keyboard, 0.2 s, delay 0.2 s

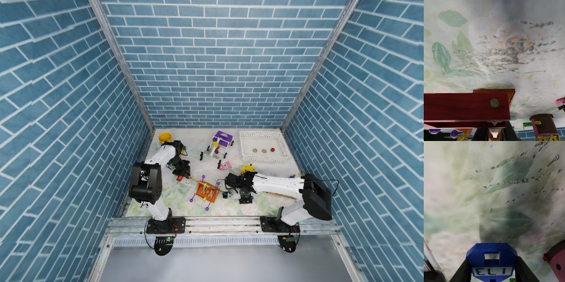R 194 818 272, 12 99 7, -3 -7 100, 48. L -136 777 384, 37 91 -18, 45 -1 89, 15. Camera 864, 1 76 65, 100 -1 0

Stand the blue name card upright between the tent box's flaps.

R> a19 r19 w1 i2 e1 j7 x12 L> x15
